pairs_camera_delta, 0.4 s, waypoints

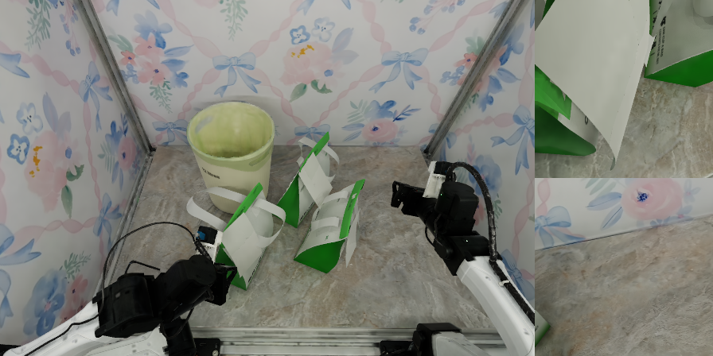R 386 29 803, 2 -46 89, 98 19 8, 92. L -92 209 684, 45 -6 89, 89 7 -45, 24. Camera 899, 0 -64 -77

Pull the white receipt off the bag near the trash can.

L: position x=+23 y=+20 z=+37 rotation rx=+15.5 ry=+6.4 rz=+12.7 grip=-1
